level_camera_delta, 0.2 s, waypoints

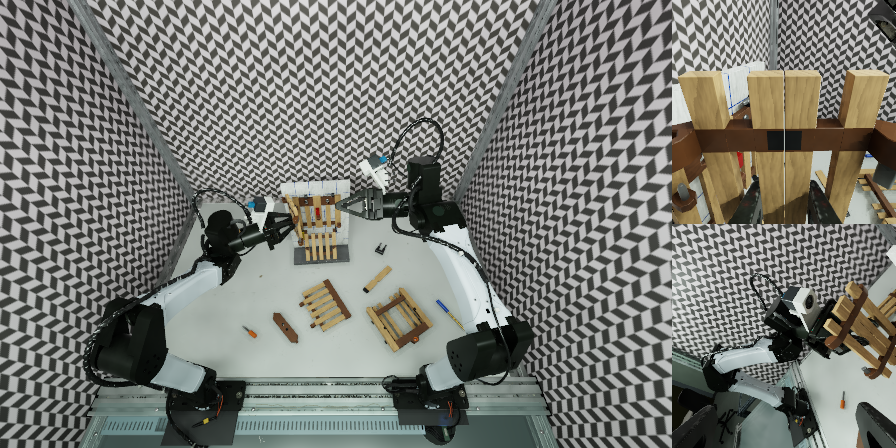R 12 461 429, -99 13 8, 16 77 62, 83. L -128 586 496, 90 0 44, 44 -5 -89, 25. Camera 887, -1 77 63, 100 1 0

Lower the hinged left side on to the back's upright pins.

R500500500500500500501 L509523532506494502475
